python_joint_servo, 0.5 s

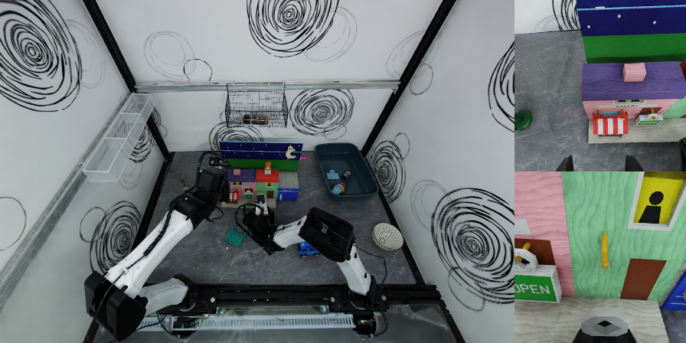R joints 59 124 61 30 57 25, 360 29 66, 96 -4 -29, -2 -100 6, 22. L joints -28 68 62 -35 -22 -15, 333 193 261, 80 -3 -60, -5 -100 -2, 34. Camera -128 55 890, 64 0 -77, -1 -100 0
right.servo_j([1.024, 2.170, 1.064, 0.531, 1.000, 0.441])
right.gripper.move(0.022)
left.servo_j([-0.495, 1.181, 1.084, -0.603, -0.376, -0.266])
left.gripper.move(0.034)

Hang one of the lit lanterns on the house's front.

right.servo_j([1.023, 2.163, 1.070, 0.583, 1.010, 0.445])
right.gripper.move(0.000)
left.gripper.move(0.035)
